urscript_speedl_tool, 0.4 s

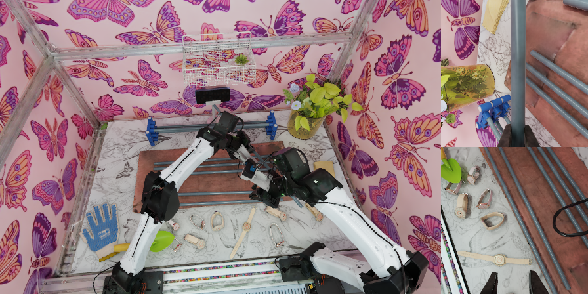R 99 722 316, -60 77 20, 36 4 93, 29. L 113 790 525, 73 66 17, -59 73 -33, 12. Camera 943, -1 83 56, 100 1 0

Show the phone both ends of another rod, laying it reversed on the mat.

speedl(in_tool([0.000, 0.000, 0.000, 0.00, -0.01, 0.00]), a=5) # right
rq_move(174) # right
speedl(in_tool([0.001, 0.000, 0.000, -0.01, 0.00, 0.00]), a=5) # left
rq_move(255) # left
